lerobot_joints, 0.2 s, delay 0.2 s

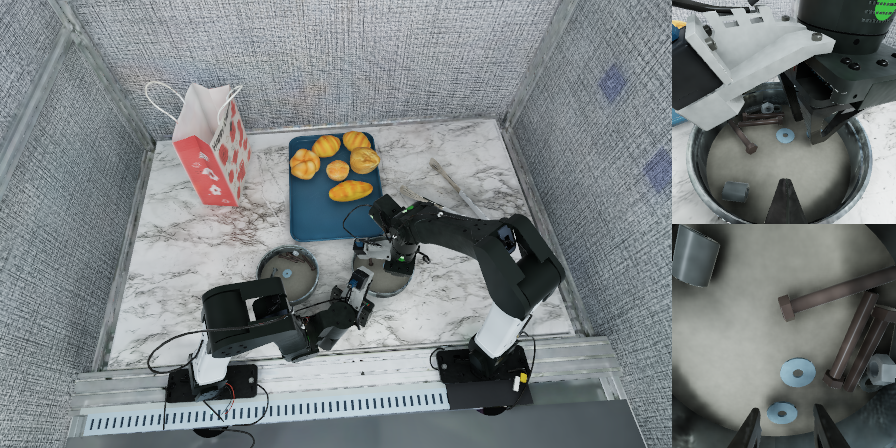R joints 33 99 58 -47 0 -40, 247 -145 25, 3 2 -100, 95 -30 2, 34. L joints -74 115 28 66 -32 -13, 196 -66 51, 73 -62 -29, -64 -77 3, 0. Camera -142 14 935, 50 -1 -87, -6 -100 -2
{"right_j1.pos": 33.0, "right_j2.pos": 99.3, "right_j3.pos": 57.9, "right_j4.pos": -46.7, "right_j5.pos": 0.0, "right_j6.pos": -40.0, "right_grip.pos": 36, "left_j1.pos": -74.2, "left_j2.pos": 114.8, "left_j3.pos": 28.2, "left_j4.pos": 66.2, "left_j5.pos": -32.5, "left_j6.pos": -13.0, "left_grip.pos": 0}

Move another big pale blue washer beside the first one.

{"right_j1.pos": 32.8, "right_j2.pos": 98.7, "right_j3.pos": 57.1, "right_j4.pos": -46.9, "right_j5.pos": -0.1, "right_j6.pos": -40.0, "right_grip.pos": 37, "left_j1.pos": -74.0, "left_j2.pos": 115.4, "left_j3.pos": 27.8, "left_j4.pos": 63.6, "left_j5.pos": -31.9, "left_j6.pos": -12.7, "left_grip.pos": 0}
